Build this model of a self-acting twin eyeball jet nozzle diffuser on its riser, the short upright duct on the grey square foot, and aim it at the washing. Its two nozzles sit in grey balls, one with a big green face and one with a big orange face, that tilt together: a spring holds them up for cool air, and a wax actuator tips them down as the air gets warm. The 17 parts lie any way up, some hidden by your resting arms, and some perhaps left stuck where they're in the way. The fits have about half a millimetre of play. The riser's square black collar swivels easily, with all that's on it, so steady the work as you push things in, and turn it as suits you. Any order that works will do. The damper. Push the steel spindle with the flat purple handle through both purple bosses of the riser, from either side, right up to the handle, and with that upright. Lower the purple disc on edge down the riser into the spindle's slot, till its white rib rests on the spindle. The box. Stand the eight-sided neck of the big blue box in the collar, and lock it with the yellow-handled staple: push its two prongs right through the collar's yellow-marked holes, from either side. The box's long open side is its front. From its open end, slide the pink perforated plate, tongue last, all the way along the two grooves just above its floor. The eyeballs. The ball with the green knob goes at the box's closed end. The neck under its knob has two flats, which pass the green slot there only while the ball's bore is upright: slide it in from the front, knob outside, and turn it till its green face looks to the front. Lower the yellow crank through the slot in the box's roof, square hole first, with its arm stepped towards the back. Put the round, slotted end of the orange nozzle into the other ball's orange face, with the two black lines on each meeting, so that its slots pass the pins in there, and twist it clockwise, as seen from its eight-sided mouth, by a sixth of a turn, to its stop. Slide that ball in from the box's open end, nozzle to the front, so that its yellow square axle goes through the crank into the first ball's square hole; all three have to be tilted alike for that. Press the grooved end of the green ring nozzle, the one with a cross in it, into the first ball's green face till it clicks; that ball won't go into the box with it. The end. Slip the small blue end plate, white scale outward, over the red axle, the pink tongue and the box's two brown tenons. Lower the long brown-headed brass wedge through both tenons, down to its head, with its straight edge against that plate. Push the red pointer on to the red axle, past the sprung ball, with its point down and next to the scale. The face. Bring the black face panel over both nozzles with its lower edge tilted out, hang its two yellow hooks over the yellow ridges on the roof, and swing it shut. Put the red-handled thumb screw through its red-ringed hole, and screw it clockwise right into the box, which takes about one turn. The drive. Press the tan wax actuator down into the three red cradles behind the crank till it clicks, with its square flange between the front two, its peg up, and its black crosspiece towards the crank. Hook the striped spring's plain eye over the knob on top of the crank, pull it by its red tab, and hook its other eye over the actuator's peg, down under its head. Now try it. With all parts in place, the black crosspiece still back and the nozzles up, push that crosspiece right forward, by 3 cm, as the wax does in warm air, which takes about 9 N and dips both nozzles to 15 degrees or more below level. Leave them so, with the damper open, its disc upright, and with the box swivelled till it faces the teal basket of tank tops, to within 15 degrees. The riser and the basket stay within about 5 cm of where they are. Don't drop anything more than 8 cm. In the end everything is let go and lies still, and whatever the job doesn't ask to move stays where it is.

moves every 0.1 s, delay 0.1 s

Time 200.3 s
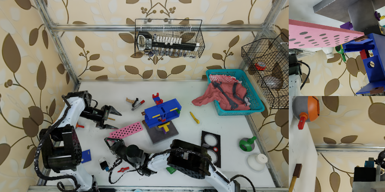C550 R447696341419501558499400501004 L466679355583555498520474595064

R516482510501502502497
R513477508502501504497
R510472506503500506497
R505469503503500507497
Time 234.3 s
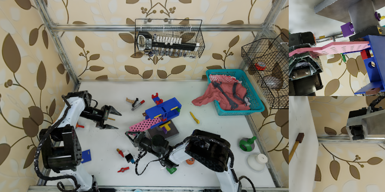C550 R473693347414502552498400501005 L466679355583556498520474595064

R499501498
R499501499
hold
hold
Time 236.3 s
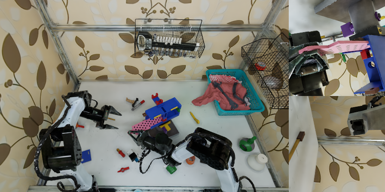C550 R476694349413502549498400500005 L466679355583556498520474595064

R504500504499503500500
R502500503
R501500502
hold
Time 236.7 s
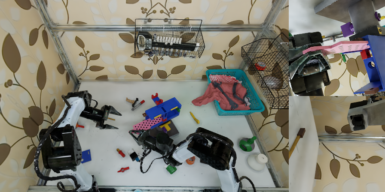C550 R477693349413502550498400501005 L466679355583556498520474595064

hold
hold
hold
hold
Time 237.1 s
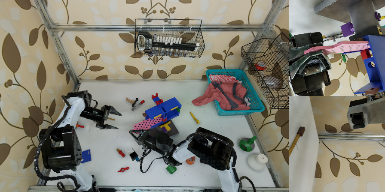C550 R477693350414502551498400501005 L466679355583556498520474595064

hold
hold
R503500501
R505500503
R508500504
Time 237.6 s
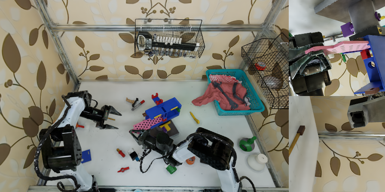C550 R478693350414502551498400501005 L466679355583556498520474595064

R509500505
R509500505
R508500503
R508500503
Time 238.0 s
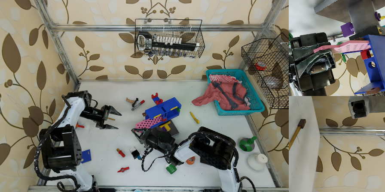C550 R481693352415503553498400502005 L466679355583556498520474595064

R508500503
R508500503
R508500503
R508500503
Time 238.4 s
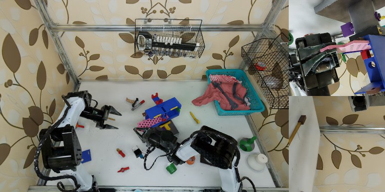C550 R483693353415503553498400502005 L466679355583556498520474595064

R509500504
R506500502
R503500501
hold
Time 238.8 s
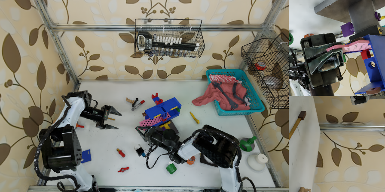C550 R486693355415503553498400502005 L466679355583556498520474595064

hold
hold
R500500500500499500514
R501500501500501500509
hold
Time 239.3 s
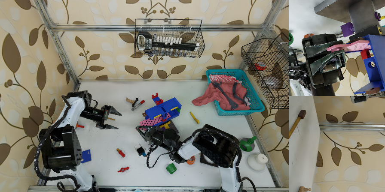C550 R486693355415503553498400502013 L466679355583556498520474595064

R498501498
R498501498
R498501498
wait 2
R512501492
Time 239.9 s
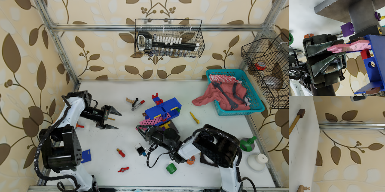C550 R486693356416503554498400502014 L466679355583556498520474595064

R524501484499501499500
R544496481489506499500
R555489484480511501500
R561486489471518503500
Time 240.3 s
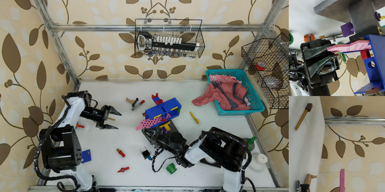C550 R498691349419507558497400508014 L466679355583556498520474595064

R564494494464523503500
R565510494458525502500
R567526493453526500500
R569535492451527500500
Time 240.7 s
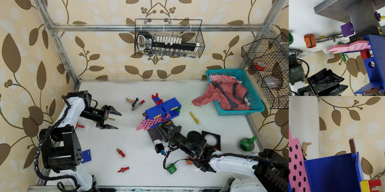C550 R516676349431511571513405527014 L466679355583556498520474595064

R569538490450528500500
R567532489451529503500
R566523487454530506500
R566520485456531509500
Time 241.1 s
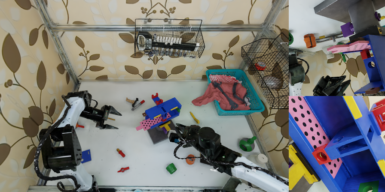C550 R537676348451535580532422554014 L466679355583556498520474595064

R565519482457531510500
R563517480459531512500
R559513478461531514500
R555510476463530517500
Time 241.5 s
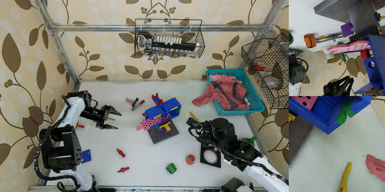C550 R560675348476557579562446557014 L466679355583556498520474595064

R552507475465530519500
R548507475466530520500
R545507475467530522500
R534510481468527525500
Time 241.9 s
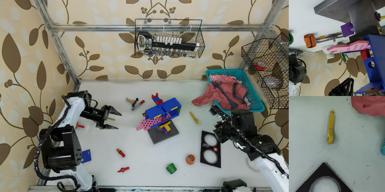C550 R582672346495573568588471538014 L466679355583556498520474595064

R525513487468525528500
R489528503470511532500
R459539518473499536500
R436546527476490538500
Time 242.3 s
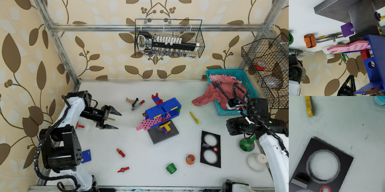C550 R593676347494588548599498516014 L466679355583556498520474595064

R430543534479488538500
R429536540482489538500
R429532544484490538500
R429531544483492537500
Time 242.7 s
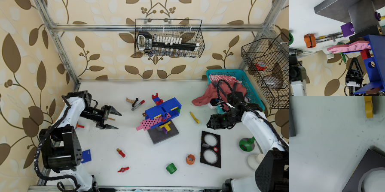C550 R576693357462590524592533522014 L466679355583556498520474595064

R429532542481492537500
R430531540478493536500
R431531538476494536500
R440530528478496531500
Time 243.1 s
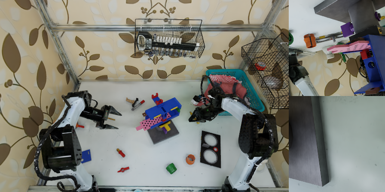C550 R558707373437578505577561520014 L466679355583556498520474595064

R449528517479497527500
R464522502483498520500
R475517496487499515500
R483511490490500511500
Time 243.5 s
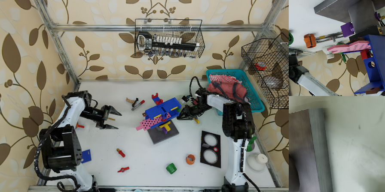C550 R546719382424565494564576513014 L466679355583556498520474595064

R486509491491500509500
R488509489491500508500
R489509486489499508500
R490509485489499507500
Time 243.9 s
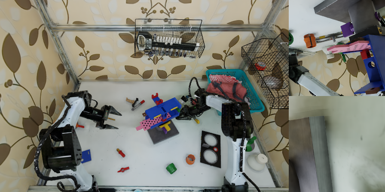C550 R545719383423563496562577514014 L466679355583556498520474595064

R490508484489499507500
R490508484489499507500
R490508484489499507500
R491507486490499506500
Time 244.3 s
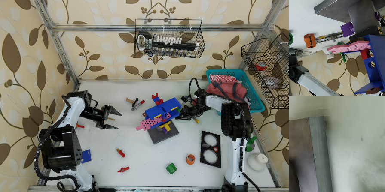C550 R544720382421561494560579513014 L466679355583556498520474595064

R494504489492499504500
R497499493495500503500
R499499496
hold
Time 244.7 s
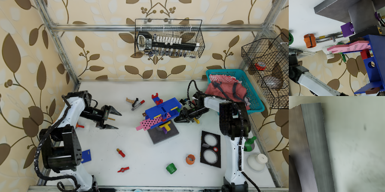C550 R542721380419558490557582508014 L466679355583556498520474595064

hold
R501500501500500500486
R501500501500500500486
hold
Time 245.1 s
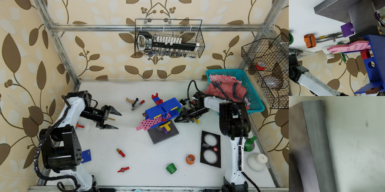C550 R542721379419557489557582507001 L466679355583556498520474595064

hold
R500500502
R500500502
R500500502
R500499502
R500499502
R500499502
R500499502
R501499502
R500499502
R500499502
R500499502
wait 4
R497500499
R493500497
R490500495
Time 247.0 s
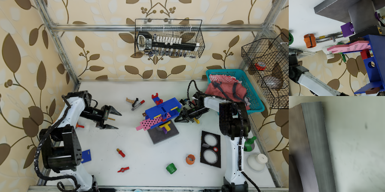C550 R542721380419557490557582507000 L466679355583556498520474595064

R488499491498499500500
R488497488497498501500
R489495489497498502500
R490494489497499503500
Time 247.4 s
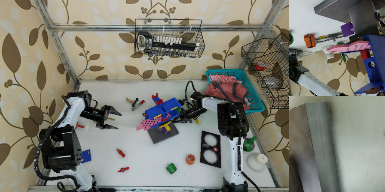C550 R539722379419557489557582508000 L466679355583556498520474595064

R487493486496498504500
R483492484496498504500
R481491482495497505500
R478490480495497505500
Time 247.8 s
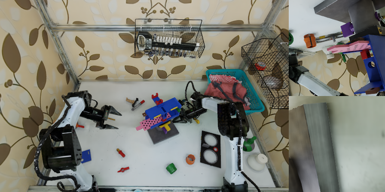C550 R539722379419557489557582507000 L466679355583556498520474595064

R475489478495496505500
R472488476494495506500
R469487474494494506500
R466486472494494507500
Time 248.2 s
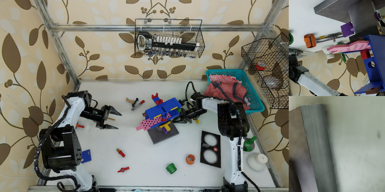C550 R539722379418557490557582506000 L466679355583556498520474595064

R462486471494494507500
R460486469495493507500
R458485468494492507500
R458485468494492506500
